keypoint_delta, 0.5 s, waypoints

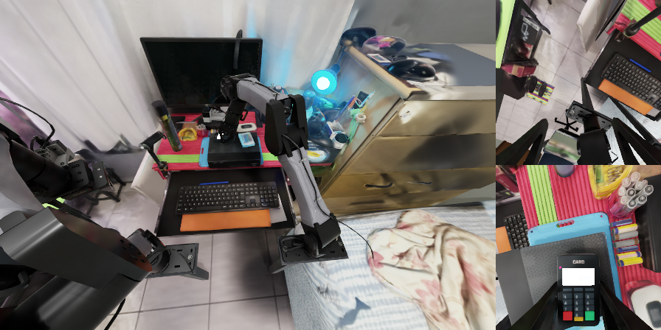R -83 489 531, -36 93 -3, 12 8 99, 54. L -365 364 173, -10 99 14, 82 0 57, 92. Camera 570, 3 79 61, 100 -4 0

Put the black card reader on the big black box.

R498502506490495513483492487 L500500500500500500500500500
